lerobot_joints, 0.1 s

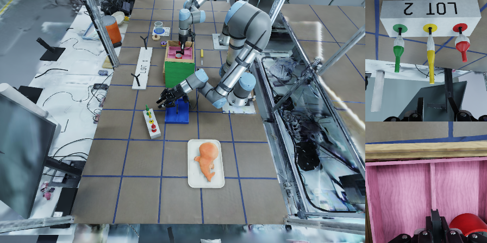R joints 113 -78 110 -125 -91 -155, 437 -49 115, 0 0 -100, 4 100 0, 11. L joints -51 -102 -135 27 75 -171, 576 578 224, 81 32 -49, -37 93 0, 33. Camera 455 1131 1014, -2 -48 -87, -100 -1 3
{"right_j1.pos": 112.7, "right_j2.pos": -77.5, "right_j3.pos": 110.2, "right_j4.pos": -124.7, "right_j5.pos": -90.7, "right_j6.pos": -155.0, "right_grip.pos": 13, "left_j1.pos": -50.9, "left_j2.pos": -102.3, "left_j3.pos": -134.8, "left_j4.pos": 27.1, "left_j5.pos": 75.0, "left_j6.pos": -170.5, "left_grip.pos": 39}

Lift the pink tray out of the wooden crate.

{"right_j1.pos": 112.6, "right_j2.pos": -81.0, "right_j3.pos": 106.9, "right_j4.pos": -117.9, "right_j5.pos": -90.7, "right_j6.pos": -155.2, "right_grip.pos": 0, "left_j1.pos": -50.9, "left_j2.pos": -102.3, "left_j3.pos": -134.8, "left_j4.pos": 27.1, "left_j5.pos": 75.0, "left_j6.pos": -170.5, "left_grip.pos": 38}
